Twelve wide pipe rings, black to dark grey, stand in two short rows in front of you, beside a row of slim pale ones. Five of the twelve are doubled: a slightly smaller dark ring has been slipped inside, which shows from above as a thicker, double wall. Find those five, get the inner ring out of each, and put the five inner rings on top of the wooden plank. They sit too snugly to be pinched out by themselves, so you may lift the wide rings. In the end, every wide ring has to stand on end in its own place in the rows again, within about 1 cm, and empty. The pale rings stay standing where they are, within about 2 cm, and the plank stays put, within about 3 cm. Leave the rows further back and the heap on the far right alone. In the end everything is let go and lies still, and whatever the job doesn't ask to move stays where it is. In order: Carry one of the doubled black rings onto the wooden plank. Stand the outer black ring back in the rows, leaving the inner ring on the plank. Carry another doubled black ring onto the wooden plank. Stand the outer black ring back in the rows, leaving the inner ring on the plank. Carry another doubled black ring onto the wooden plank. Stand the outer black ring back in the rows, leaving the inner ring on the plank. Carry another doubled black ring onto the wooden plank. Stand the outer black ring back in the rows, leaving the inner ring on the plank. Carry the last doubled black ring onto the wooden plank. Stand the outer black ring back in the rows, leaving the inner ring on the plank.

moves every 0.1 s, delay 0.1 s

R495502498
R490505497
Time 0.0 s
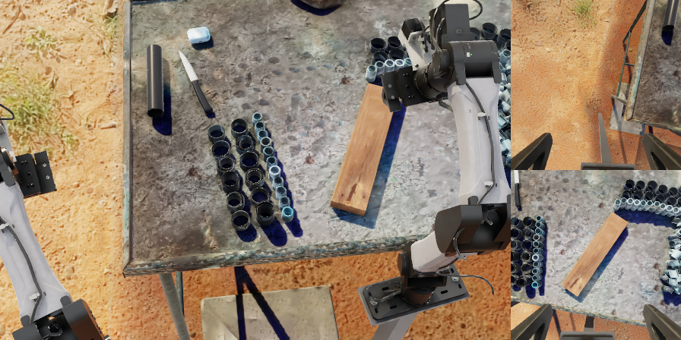C559 R569744433488588545597501525092 L399744386485588545595500530092

R479510493
R472513490
R463515487503503500500
R458516486505506500500
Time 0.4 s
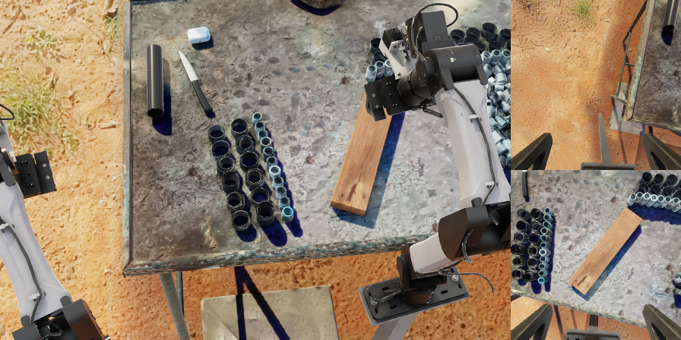C559 R560749430485590541595502531092 L399744386485588545595500530092

R454520486505507500500
R453521489505510501500
R453522491506511501500
R452522493506512502500
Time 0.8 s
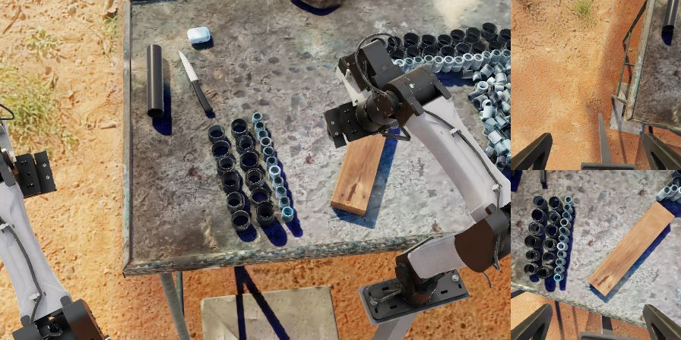C559 R544756423484590540593501536092 L399744386485588545595500530092

R451525494506512502500
R450528495505512501500
R450531495505511501500
R449530495505511501500
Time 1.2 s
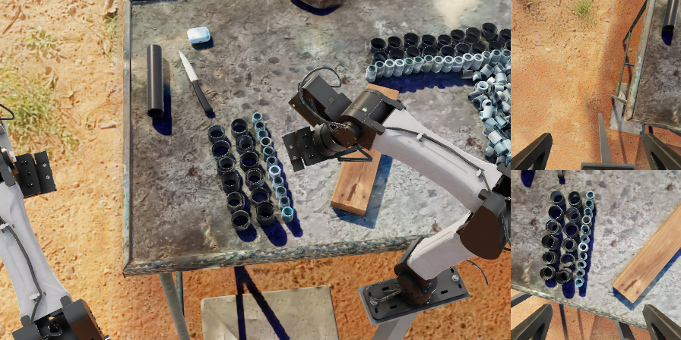C559 R526765416484590541594500535092 L399744386485588545595500530092

R451531495506511502500
R451532494506510502500
R459530496506509502500
R465529498505508502500
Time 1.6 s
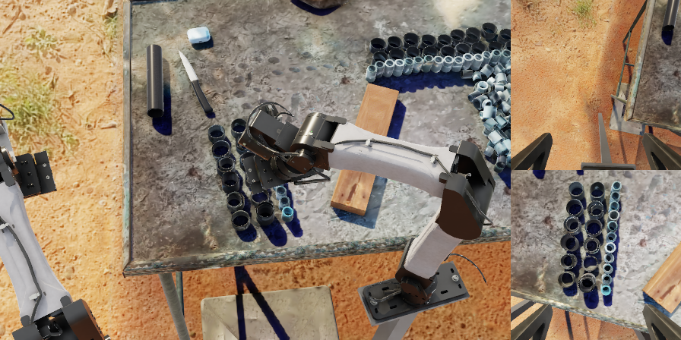C559 R507777411486589543595499533092 L399744386485588545595500530092

R478524502505508501500
R486520504505507501500
R495513505504505500500
R500507506504504499500
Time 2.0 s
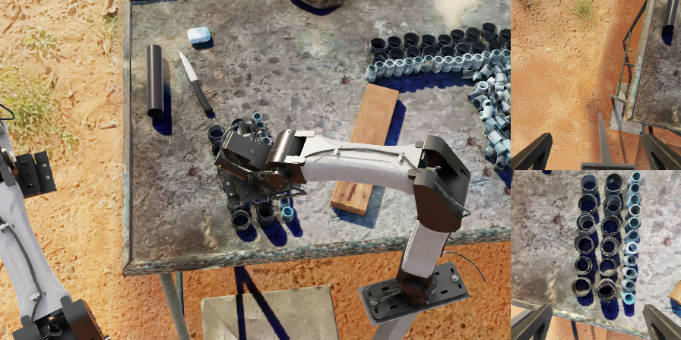C559 R498785409486589544596501529092 L399744386485588545595500530092

R502504506504504499500
R504504505503504498500
R505505505503503497500
R505505504503503497500
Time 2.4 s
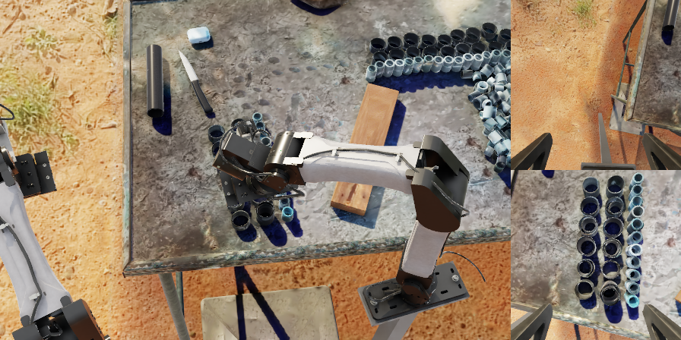C559 R497785410485588545596502528092 L399744386485588545595500530092

R505505503502502497500
R504504502502502498500
R502502501
hold
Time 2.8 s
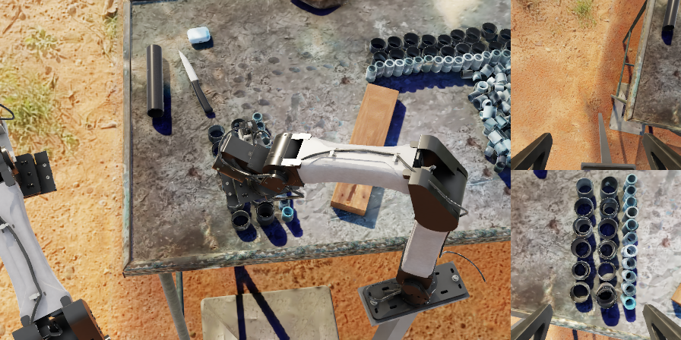C559 R499786411488587547597500526092 L399744386485588545595500530092

hold
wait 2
R498501504498500500500
R497503510
R494505521496499501495
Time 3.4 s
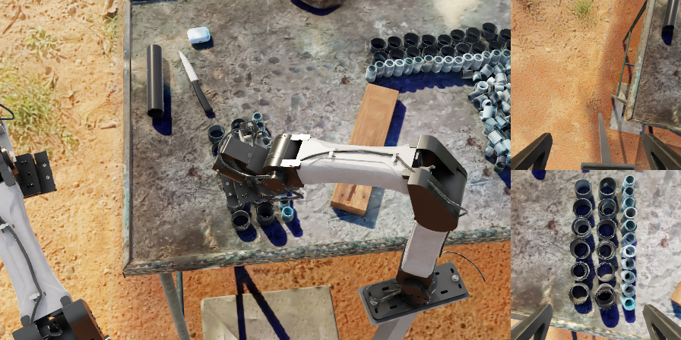C559 R499787411489587548597499525092 L399744386485588545595500530092

R490504530494499502495
R485504543491498503492
R478503549489496505492
R475507554487495505492
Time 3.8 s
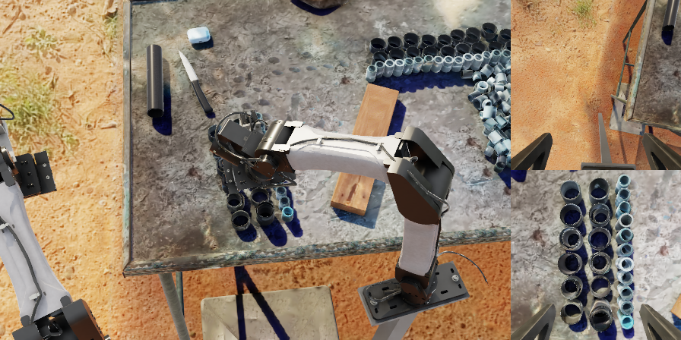C559 R499791421493590544598498521084 L399744386485588545595500530092

R476510555485494504492
R477513552483493503492
R481515547481493500492
R488517534481493498492
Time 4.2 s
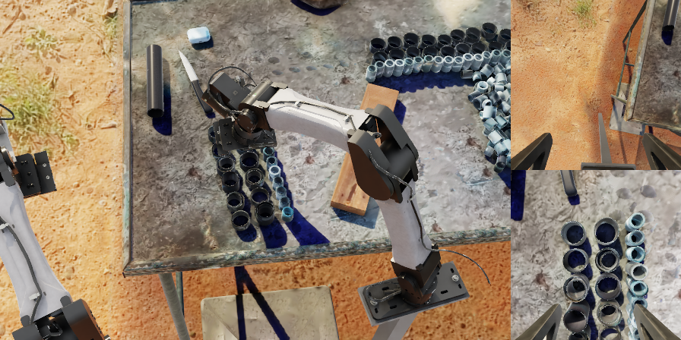C559 R491796443490593535598503519072 L399744386485588545595500530092

R493519523481493497492
R501519503483493496492
R504517493486494496492
R506510487489495497492
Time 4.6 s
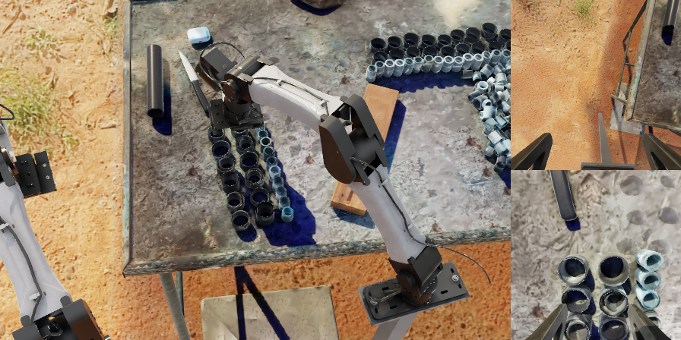C559 R488804455492597523598503520060 L399744386485588545595500530092

R503502490492496499492
R500497493494496501492
R499496495495496501492
R499497495495496501492
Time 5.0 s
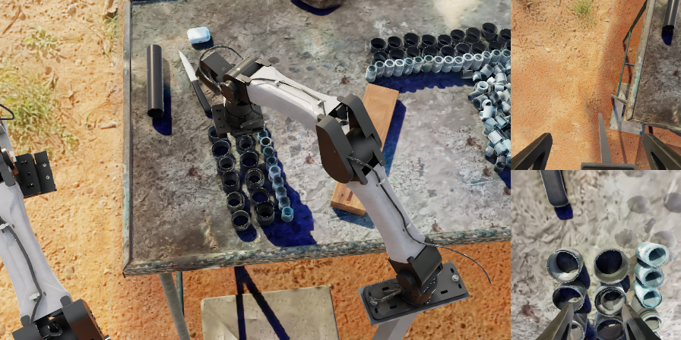C559 R489806453495598520598501520049 L399744386485588545595500530092

R499497495495496501492
R501498495495497501492
R502500496496498500492
R502501498497499500492
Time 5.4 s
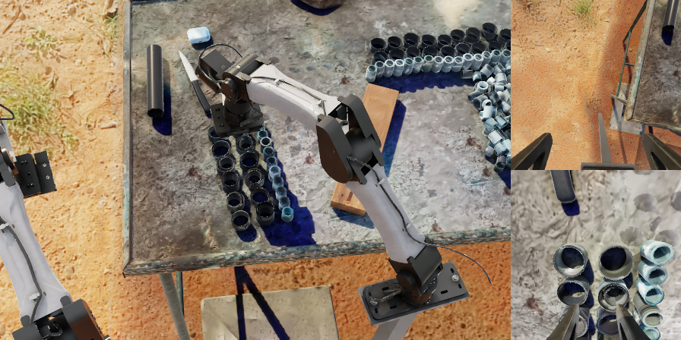C559 R488805452493598516597503524037 L399744386485588545595500530092

R502501500499500500492
R501500501500501500493
R500500501501501500495
hold
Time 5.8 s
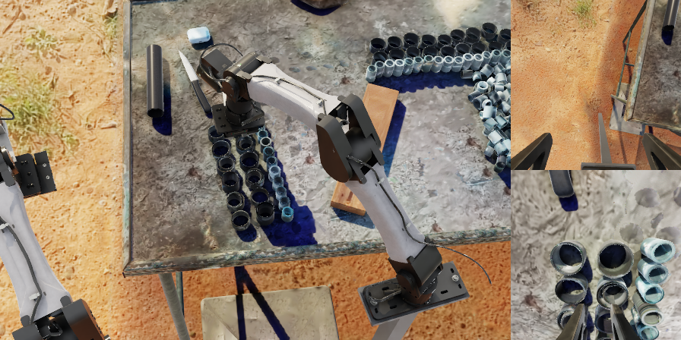C559 R489805451493599514597503524026 L399744386485588545595500530092

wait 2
R501504501500501499500
R503508501499500498500
R504514500498500497500
R504520499497500496500
R504521499497501496500
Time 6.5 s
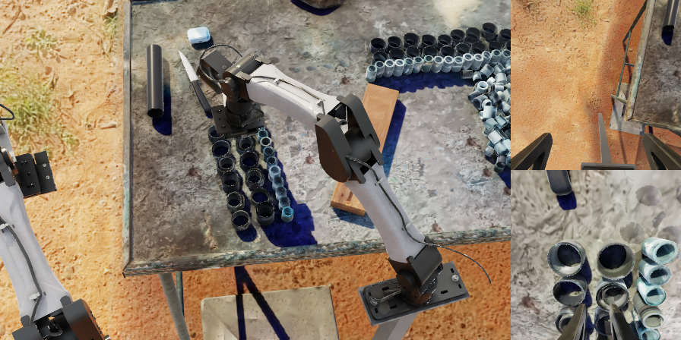C559 R489807451494599513597502524025 L399744386485588545595500530092

R504520499497501496500
R504514499498500497500
R503510500
R502506500
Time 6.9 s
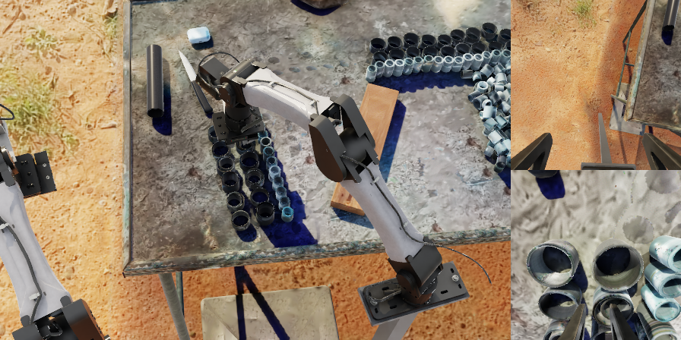C559 R490812450497599510597500524025 L399744386485588545595500530092

R502505500
R502505500
R502505501
R502505500
R502505500
R502504500
R502504501
R501503501
R501502501
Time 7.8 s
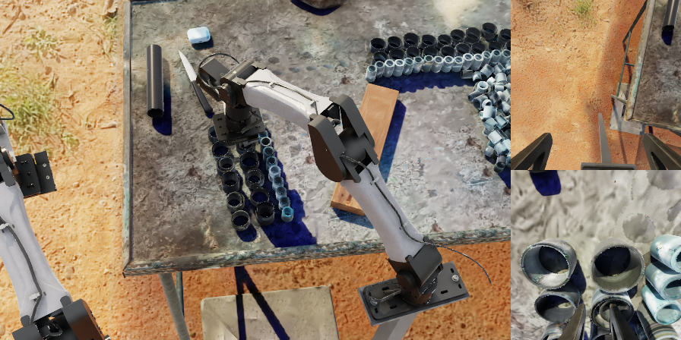C559 R490813450498600509597499524025 L399744386485588545595500530092

hold
hold
R500498501
R500498501
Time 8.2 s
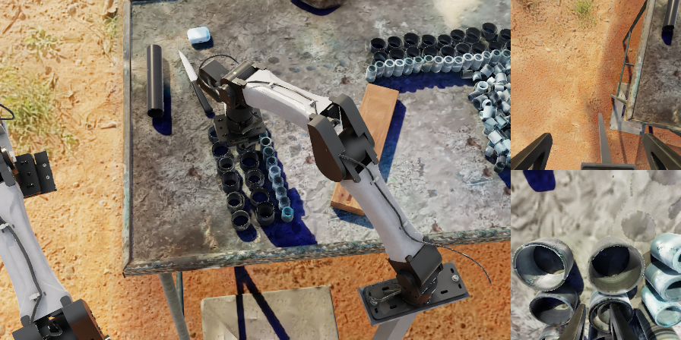C559 R491814450499600509597499524025 L399744386485588545595500530092

R500498501
R500498501
R500498501
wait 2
R500499501500500500495
R500499501500500500495
R499499501500500500492
R499498501500501501492
R498498501500500501492
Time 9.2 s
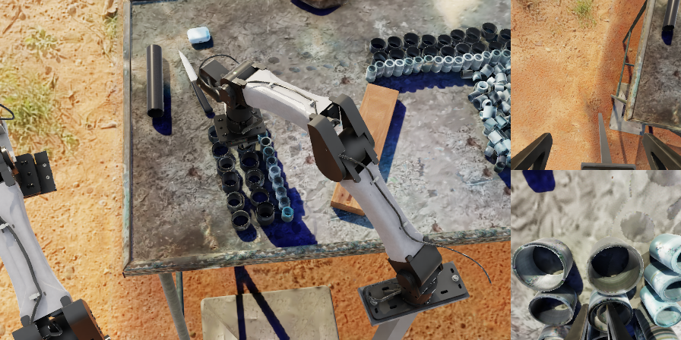C559 R491814450499600509597499524016 L399744386485588545595500530092

R498498501500500501494
R498498501500501501495
R498498501500500501495
R498499501500500501495
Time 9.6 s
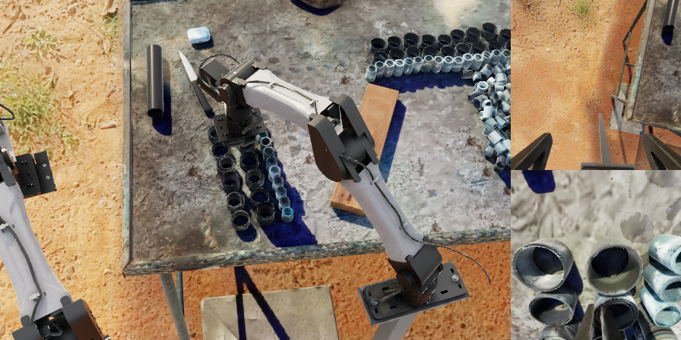C559 R491814450499600509597499524007 L399744386485588545595500530092

R499500500500500500495
R499500500500500500495
R499500499500500500495
R500494499500500501506
